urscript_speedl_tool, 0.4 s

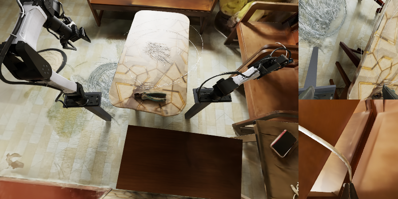R 1013 942 659, 72 47 52, 31 44 -84, 0. L -368 585 530, 32 94 13, 91 -34 26, 92. Camera 785, 0 94 34, 100 0 0

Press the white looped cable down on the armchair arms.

speedl(in_tool([-0.001, 0.001, -0.001, 0.00, 0.00, 0.00]), a=5) # right
rq_move(255) # right
speedl(in_tool([0.000, 0.000, 0.000, 0.00, 0.00, 0.00]), a=5) # left
rq_move(1) # left
